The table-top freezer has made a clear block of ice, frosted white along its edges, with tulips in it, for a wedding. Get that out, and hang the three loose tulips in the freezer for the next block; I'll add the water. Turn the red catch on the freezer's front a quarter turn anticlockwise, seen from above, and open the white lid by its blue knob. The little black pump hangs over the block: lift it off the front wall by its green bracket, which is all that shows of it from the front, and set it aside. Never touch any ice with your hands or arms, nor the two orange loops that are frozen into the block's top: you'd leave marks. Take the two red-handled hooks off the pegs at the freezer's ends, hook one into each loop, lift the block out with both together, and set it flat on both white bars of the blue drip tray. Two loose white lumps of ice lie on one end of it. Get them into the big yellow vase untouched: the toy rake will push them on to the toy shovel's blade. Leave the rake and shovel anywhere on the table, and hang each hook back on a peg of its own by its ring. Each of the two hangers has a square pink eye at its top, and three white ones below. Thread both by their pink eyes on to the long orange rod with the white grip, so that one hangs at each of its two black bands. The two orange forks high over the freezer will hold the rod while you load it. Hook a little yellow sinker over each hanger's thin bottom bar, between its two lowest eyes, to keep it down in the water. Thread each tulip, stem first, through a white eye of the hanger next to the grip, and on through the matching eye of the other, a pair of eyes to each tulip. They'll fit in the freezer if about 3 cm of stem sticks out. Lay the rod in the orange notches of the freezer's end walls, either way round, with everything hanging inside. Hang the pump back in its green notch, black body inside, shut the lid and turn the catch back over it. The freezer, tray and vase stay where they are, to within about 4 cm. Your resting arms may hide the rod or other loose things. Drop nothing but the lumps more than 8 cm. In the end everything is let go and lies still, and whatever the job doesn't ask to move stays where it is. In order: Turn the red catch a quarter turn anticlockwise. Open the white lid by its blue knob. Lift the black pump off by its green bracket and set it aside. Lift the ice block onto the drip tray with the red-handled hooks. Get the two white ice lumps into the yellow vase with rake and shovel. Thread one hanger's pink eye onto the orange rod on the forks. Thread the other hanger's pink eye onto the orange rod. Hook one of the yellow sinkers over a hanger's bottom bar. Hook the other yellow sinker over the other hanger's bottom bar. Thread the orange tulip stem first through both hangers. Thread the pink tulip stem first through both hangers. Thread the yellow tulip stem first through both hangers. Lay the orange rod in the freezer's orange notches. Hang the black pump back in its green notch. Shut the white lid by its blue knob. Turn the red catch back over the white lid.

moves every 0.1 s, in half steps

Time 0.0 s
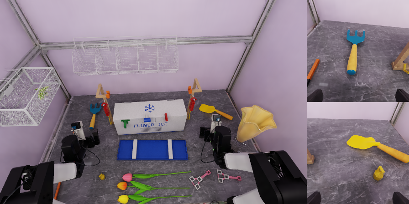C548 R577685367512541591599491491093 L411683357489535593599493514093

R486498501496498504460 L514494501500502500467
R472498503494496508460 L528490499498504500467
R442492501487492513460 L550478494496508502483
R420476502485490519476 L571468491496510502500
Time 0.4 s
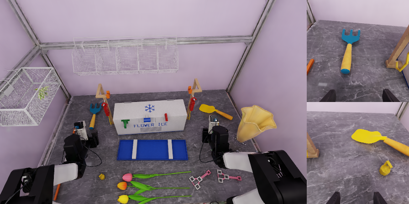C548 R572688366508547588600493495038 L417681357493536593599494510061

R418466502485490521485 L569464489496510502500
R422462490481494521500 L567472485492506502500
R425470478475494519500 L565476483488504499500
R419474468471494519500 L571474482486504499500
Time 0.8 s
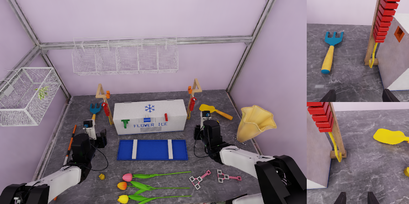C548 R558682366497554584600502503030 L430676354500537593600495502061

R424468466471494517500 L571472480484500497500
R426466466469496514500 L567476477480494497500
R430462466469496512500 L563482475476492495500
R429456468470494508500 L559480473476490499500
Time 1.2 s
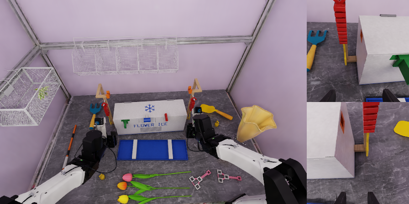C548 R546677363489564576599509507030 L445671351505544590600493498061

R429454468470494506500 L555476473478490501500
R429456468468492506500 L555470473482492505500
R416454468460488504500 L566456471486496509500
R404454465454486500500 L576444470489500511500
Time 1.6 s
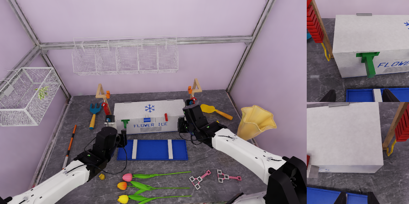C548 R532666361482572567598514512030 L459664348507549587600493495061

R408450465452486498500 L563450473491502514500
R424456464454490496500 L541466478491498514500
R458476464458496492500 L513492483491494514500
R475484473461500488500 L495504490491492512500
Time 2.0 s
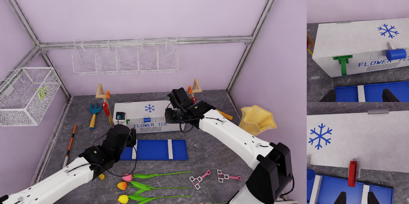C548 R518656361478582553597517515030 L469657345509551586600497492061

R483486481463502486500 L488504495494492508500
R489486487471502489500 L490498500498494506500
R495492490473504489500 L494494502
R502498490473506487500 L496492502
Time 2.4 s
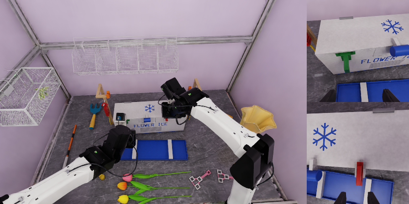C548 R515653363482588544598514512030 L468659344506553585600499494061

R502498496475506489500 L496492502
R504510494480504491500 L498492502
R511520487484504491500 L498496502
R511522487488502493500
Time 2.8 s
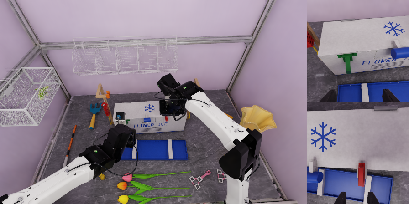C548 R514653364485591538599512510030 L467657344505552585600500495061

R506520494492502496500
R504524500492502496500
R504528500492502496500
R504526500492502496500
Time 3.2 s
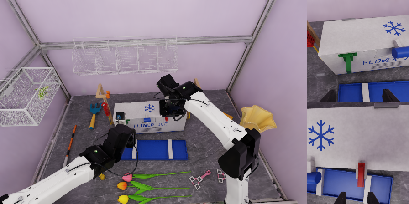C548 R514655364486592537599511510030 L467658344504553585600500495061

R504520500494502498500
R504514500
R504512500
R504512498
R504512498
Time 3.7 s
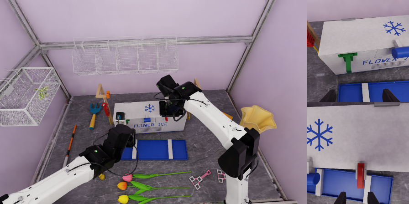C548 R514656364486592536599511510030 L467658344504553585600500495061

R504510498
R502508500
R502506498
hold
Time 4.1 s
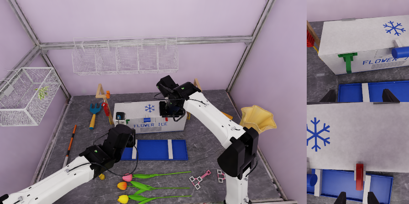C548 R515657364487593535599510509030 L467658344504553585600500495061

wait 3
R502504502
R502512504
R500522510
R497524514
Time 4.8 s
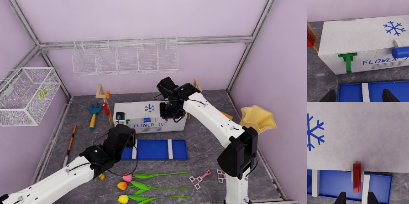C548 R515660364488594533599510508030 L467658344504553585600500495061

R495520518
R493514516504500502500
R493514516
R491514516
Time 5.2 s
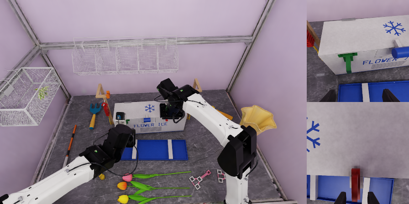C548 R515662365488593534599510508030 L467658344504553585600500495061

R491516516
R493512514
R493512512
R494510510
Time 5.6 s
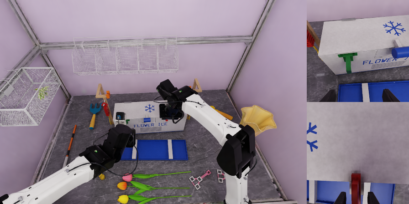C548 R515664366488593534599510508030 L467658344504553585600500495061

R496508510
R496504508
R496502508
R496502508
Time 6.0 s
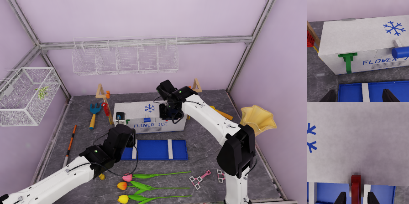C548 R515665367488593534599510508030 L467658344504553585600500495061

R496502506
R498502506
hold
hold
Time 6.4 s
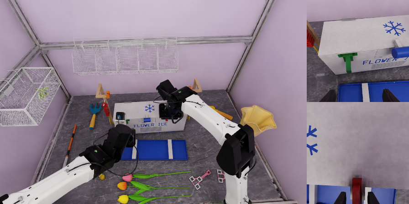C548 R514665367487593535599511508030 L467658344504553585600500495061

hold
hold
R500498498500500500495
R498498498500500500495
R500498498500500500494
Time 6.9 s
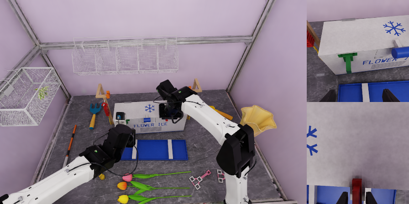C548 R514665367487593535599511508024 L467658344504553585600500495061

R500498500500500500494
R500498498500500500494
R498498498500500500494
R500500498500500500494
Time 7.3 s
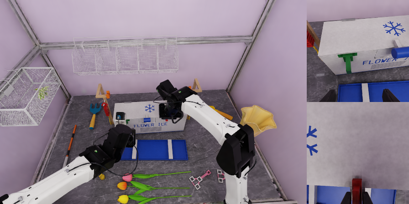C548 R514665367487593535599511508015 L467658344504553585600500495061

R500498500500500500494
R500498500500500500495
R500500500500500500495
R500500500500500500495
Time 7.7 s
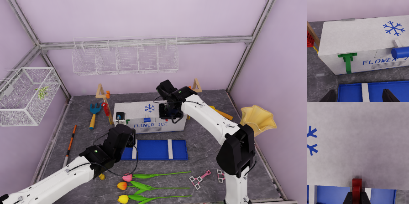C548 R514665367487593535599511508012 L467658344504553585600500495061

R500498500500500500495
R500500500500500500507
hold
hold
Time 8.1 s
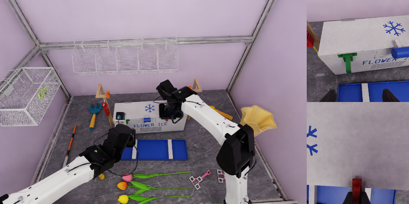C548 R514665367487593535599511508012 L467658344504553585600500495061

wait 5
R500498500507466486500
R500498500511430471500
R500498500516400459500
R502500500518386453500
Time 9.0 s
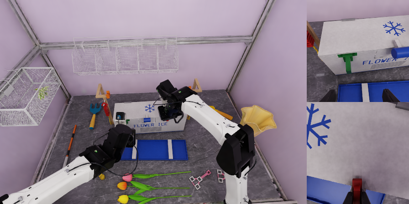C548 R514665367487593535593499537012 L467658344504553585600500495061

R504500500521378449500
R504498502521374447500
R506500502523372447500
R508500502523372445500
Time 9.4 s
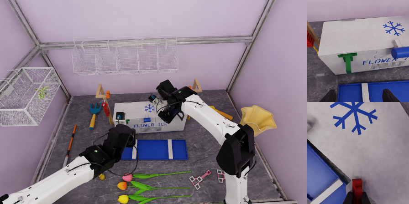C548 R514665367486593534554479582013 L467658344504553585600500495061

R506498504523372445500
R506498504525372445500
R508498504518406457500
R508498506513440471507
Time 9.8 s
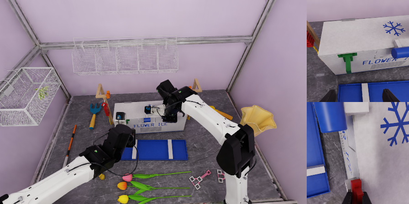C548 R514665367485593533500467594014 L467658344504553585600500495061

R508498506511468483500
R508498508509482488500
R508498508506490490500
R508498508506494492500
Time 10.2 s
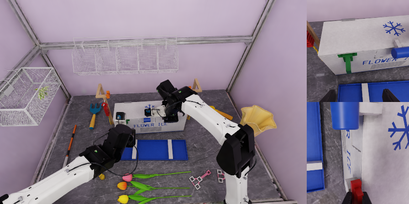C548 R514665366485593533491466593015 L467658344505553585600500495061

R508498506506494492500
R508498506506494492500
R508498506506496492516
R508498506506496494516
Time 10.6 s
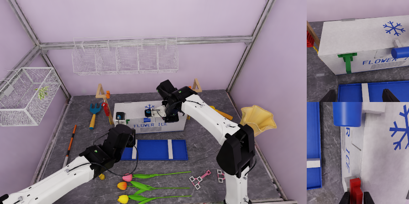C548 R515665367487593535487463592025 L467658344505553585600500495061

R506498504502500498510
hold
R496500494496504506500
R494500494496506506500
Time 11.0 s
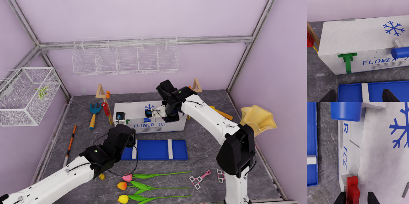C548 R515665368489593536484462591030 L467658344505553585600500495061

R494500494496506506500
R496500494496506506500
R499486490496506506500
R501474484498504504500
R505452482504506508500
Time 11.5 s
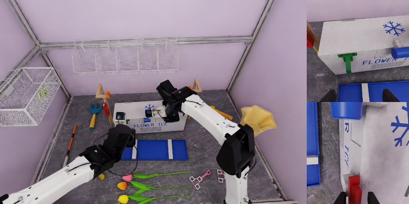C548 R516665367489593535486464592030 L467658344505553585600500495061

R509428484509508512500
R512410493523514521500 L506490504498500498500
R518402499533520530500 L512478509
R520412503534522532500 L527456519496496494500
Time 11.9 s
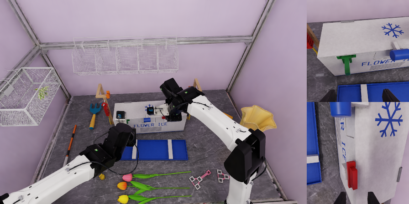C548 R517657365485589543495456590030 L468656346505552585600499495061

R513424511533520530500 L539442526495492490500
R509434520533520530500 L547438526493490488500
R511440519531520530500 L551456523493484490500
R515436513533520530500 L555474521492480492500
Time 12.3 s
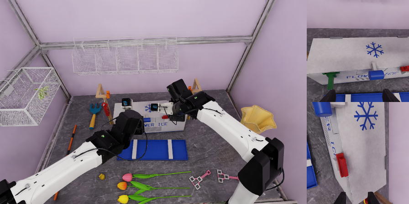C548 R520652366480582554508446584030 L479644351508551585599489497061

R515430513533518530500 L549492518492478494500
R516426509532520534500 L540526508494480504500
R518430507532522536500 L530552499497480514500
R516440505528520531500 L522560495497484518500
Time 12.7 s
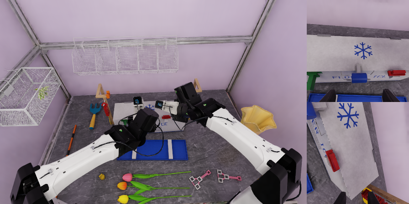C548 R523647365476572565522439576030 L489647353503554584599489503061

R520444499528522535500 L516570503499488520500
R524444495528524539500 L505570514503488520500
R520452495524520533500 L497550514505490514500
R520452493522524537500 L491550530503492512500
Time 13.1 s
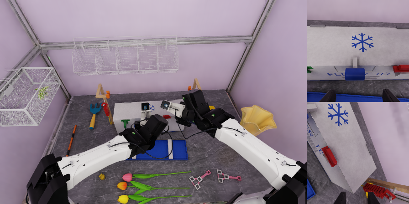C548 R527645362475564572536437569030 L492657354497554584600496506061

R521458489522526543500 L488546545504494508500
R529476475518530547500 L487540551504496508500
R532482470517532551500 L483540551502496508500
R529482473517532555500 L486532537500498506500
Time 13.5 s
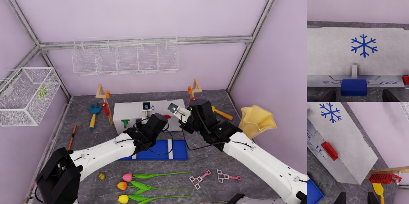C548 R533647357475558578555443560030 L492662361495553585600498508061

R527488479515534557500 L493524528
R526490495515534557500 L495516516
R524494507513534557500 L494514510
R525492523515536557500 L492512508
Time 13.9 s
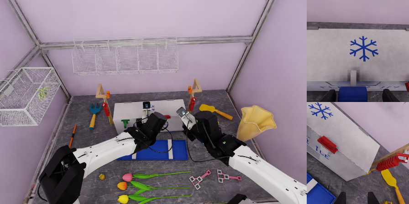C548 R537653354476552582575456549030 L492663363496552585600497507061

R526490535517536557500 L492512506
R529486552519538555500 L490514505498498506500
R529486566521538555500 L490514505498498506500
R532492578521538553500 L492512504
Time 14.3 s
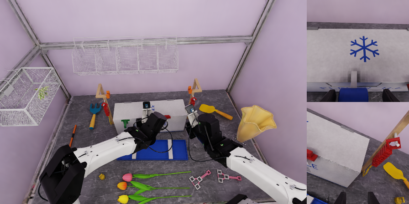C548 R543658360482545588591473532030 L491663363495553585600498507061

R534498578520536549500 L494508502
R525488559520526539500 L496504500
R521478551520522535500 L496502500
R520476545520518531500 L496502500
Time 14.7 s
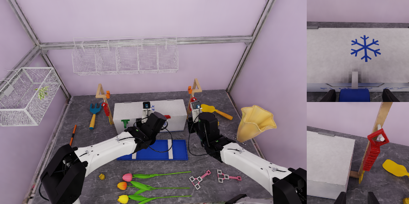C548 R547662368489540591598487518030 L491664364495553585600499507061

R522484543519518529500 L496502500
R520490537517516525500
R511486525515510519500
R505480524513506515500
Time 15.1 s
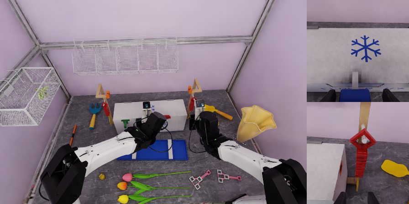C548 R550663373492536593599496511030 L491664364494553585600499507061

R503480524513504511500
R501484526512504509500
R499484528510502506500
R497478528512502507500
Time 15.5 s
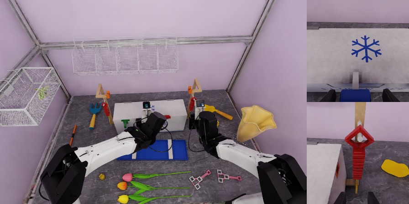C548 R551666375493537593600497509030 L491664364494553585600499508061

R497472530512502507500
R495464528514500509500
R495460524514500509500
R495458520514500507500
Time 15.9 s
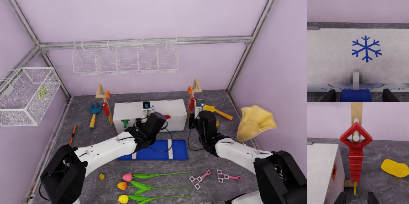C548 R551667376494537593600497508030 L491664364494553585600499508061

R493460518514498507500
R493462518514498507500
R493464516514498507500
R493468514512500505500
